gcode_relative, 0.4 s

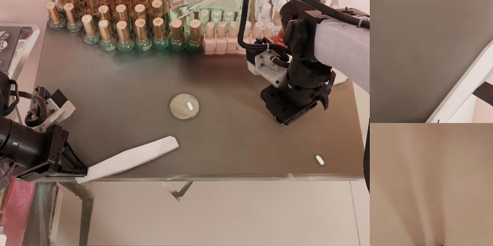R 392 -182 14, 4 3 -100, 58 -81 0, 7. L 280 169 15, -5 -67 -74, -1 -74 67, 2. Camera 3 3 703, 47 -1 -88, 1 -100 2

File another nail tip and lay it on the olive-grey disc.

T1 G91 G1 X1.1 Y14.4 Z38.2 A6.2 B-7.6 C-2.9 S0.0
T2 G91 G1 X0.0 Y0.0 Z0.0 A0.0 B0.0 C0.2 S2.8
